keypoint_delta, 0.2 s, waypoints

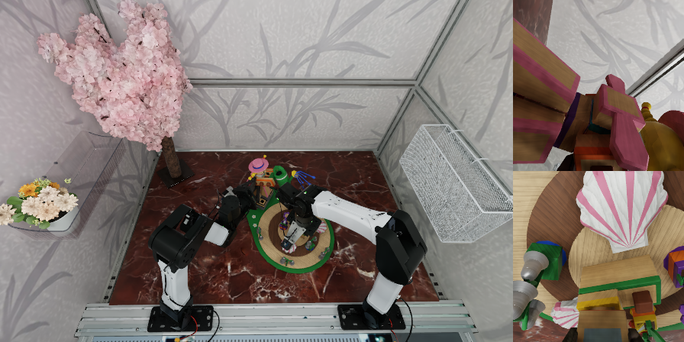R 176 798 402, 15 97 18, -77 0 64, 31. L 0 730 552, 46 -1 89, -41 -89 20, 31. Camera 882, 0 77 64, 100 0 0

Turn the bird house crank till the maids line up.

R482507483473502508521502469 L500500500512527493487473506
